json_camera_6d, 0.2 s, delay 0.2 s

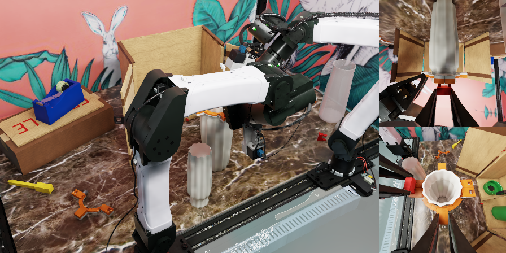R 129 -79 1037, -65 73 19, -42 -56 71, 19. L 99 -42 956, -36 -7 93, -90 28 -33, 25. Camera 797, 0 -78 -62
{"right": {"position": [0.129, -0.079, 1.037], "rotation": [-0.627, -0.383, -0.678, -0.421, -0.565, 0.709], "gripper": 0.019}, "left": {"position": [0.099, -0.042, 0.956], "rotation": [0.243, 0.956, 0.164, -0.901, 0.285, -0.328], "gripper": 0.025}}

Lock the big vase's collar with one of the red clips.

{"right": {"position": [0.130, -0.078, 1.037], "rotation": [-0.632, -0.384, -0.673, -0.419, -0.562, 0.713], "gripper": 0.008}, "left": {"position": [0.104, -0.031, 0.964], "rotation": [0.237, 0.957, 0.167, -0.901, 0.281, -0.330], "gripper": 0.014}}
